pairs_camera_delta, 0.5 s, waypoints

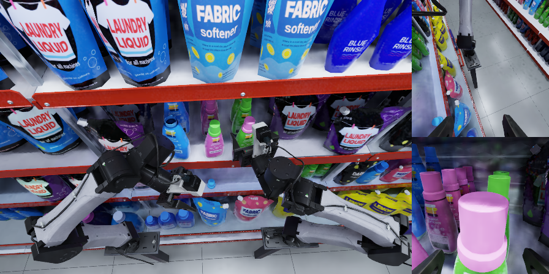R 122 -13 663, -29 -79 54, 96 -26 12, 88. L -30 172 611, 76 53 37, -31 80 -51, 54. Camera 969, -3 -54 -84

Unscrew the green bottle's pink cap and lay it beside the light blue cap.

R: position x=-2 y=-1 z=-1 rotation rx=+0.2 ry=-0.8 rz=+0.4 grip=-1 | L: position x=+0 y=+0 z=+0 rotation rx=-0.1 ry=+0.0 rz=+0.1 grip=-1
